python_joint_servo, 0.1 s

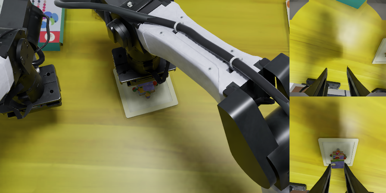R joints 39 116 90 -64 0 24, 296 14 54, 0 1 -100, 26 -96 -1, 29. L joints -6 85 57 -63 0 -20, 236 204 76, 0 0 -100, 25 -97 0, 45. Camera 1 0 853, 31 1 -95, 0 -100 -2
right.servo_j([0.685, 2.028, 1.574, -1.121, 0.000, 0.417])
right.gripper.move(0.029)
left.servo_j([-0.105, 1.481, 1.001, -1.105, 0.008, -0.358])
left.gripper.move(0.045)

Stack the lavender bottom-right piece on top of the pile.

right.servo_j([0.693, 2.030, 1.534, -1.096, 0.010, 0.443])
right.gripper.move(0.023)
left.gripper.move(0.046)
